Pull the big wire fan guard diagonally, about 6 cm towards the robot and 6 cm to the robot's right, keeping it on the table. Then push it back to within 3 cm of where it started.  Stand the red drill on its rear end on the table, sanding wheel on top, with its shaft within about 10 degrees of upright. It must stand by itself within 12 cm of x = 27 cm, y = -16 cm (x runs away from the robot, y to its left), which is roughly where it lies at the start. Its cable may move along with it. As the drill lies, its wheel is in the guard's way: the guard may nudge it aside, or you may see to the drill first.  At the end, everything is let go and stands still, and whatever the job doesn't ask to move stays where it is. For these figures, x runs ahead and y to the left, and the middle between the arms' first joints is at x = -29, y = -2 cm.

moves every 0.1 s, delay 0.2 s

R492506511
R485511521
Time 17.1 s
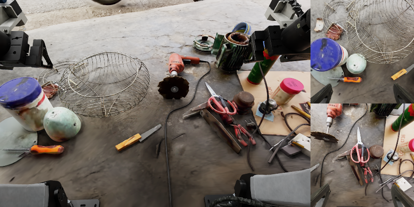C550 R570566336498588548600501502093 L422567334500588548600499501094

R478517531501501500500
R478520536501503501500
R480519538503505500500
R487512530503505500500
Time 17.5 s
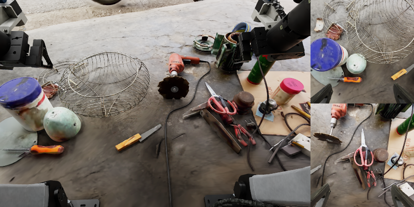C550 R564570342496588547600501506093 L422567334500588548600499501094

R487512531504505500500
R486513532504505500500
R481517536503504500500
R485515530502504500500
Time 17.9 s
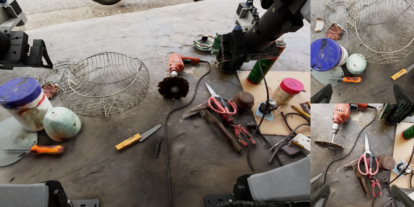C550 R557575352497587549600501505093 L422567334500588548600499501094

R486514531503504500500
R485514532504504500500
R481517536504504500500
R485515529502504501500
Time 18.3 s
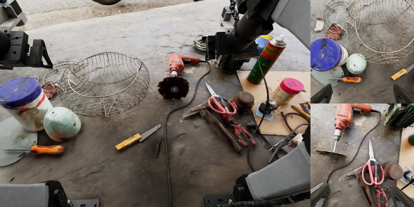C550 R551580361497586550600501504093 L422567334500588548600499501094

R486515530503504501500
R485513532504504500500
R481514538505503500500
R484510532504503500500
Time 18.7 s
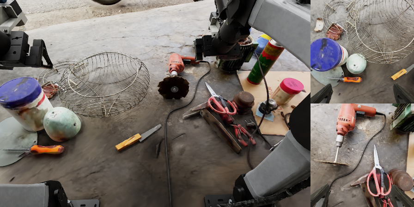C550 R546587368498587550600501503093 L422567334500588548600499501094

R485509533505503501500
R485507535506504501500
R482510540507503501500
R485509533506503500500
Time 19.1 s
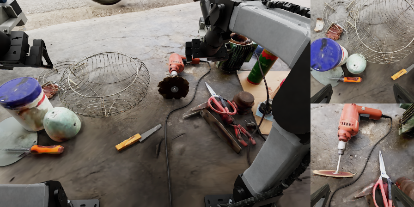C550 R541594377498586550600501503093 L422567334500588548600499501094

R486512532505503500500
R486511534506504500500
R483513540507503501500
R486512532505503501500
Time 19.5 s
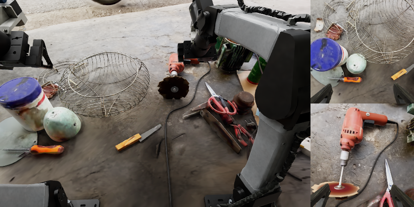C550 R536600387499585553600501502093 L422567334500588548600499501094

R488514532505503501500
R488514534506503500500
R487516538507503500500
R488515532505503500500
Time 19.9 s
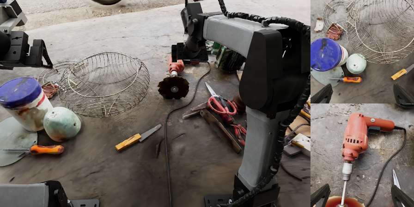C550 R532607396499584555600501501093 L422567334500588548600499501094

R491515527505503501500
R495511524505503501500
R496508523505503501500
R497507522505503500500
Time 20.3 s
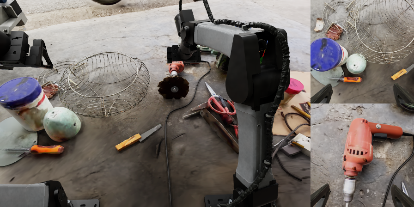C550 R529613403499583556600501500093 L422567334500588548600499501094

R498507519504503500500
R498506515504503500500
R499505514503502500500
R499504514503502500500
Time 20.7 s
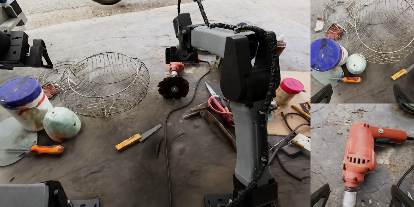C550 R528617408499581558600501499093 L422567334500588548600499501094

R499504514503502500500
R499505513503502500500
R500504510503502500500
R500502509502502500500
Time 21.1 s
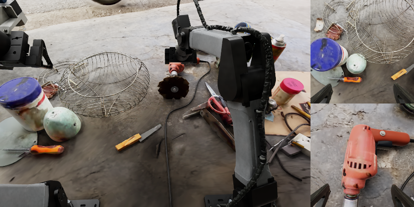C550 R528619410499580559600502499093 L422567334500588548600499501094

R500500508502502500500
R501501507
R501501505
R501501505
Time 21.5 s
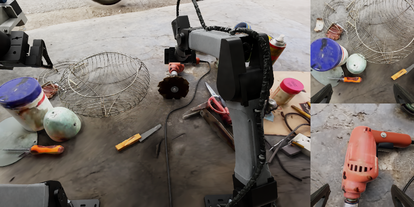C550 R527619411499580560600502499093 L422567334500588548600499501094

R501501505
R501500503
hold
hold
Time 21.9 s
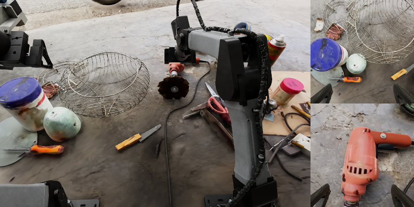C550 R527619412500579561600502498093 L422567334500588548600499501094

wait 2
R500507504
R499514508499499500500
R499523515
R499528517498498500500
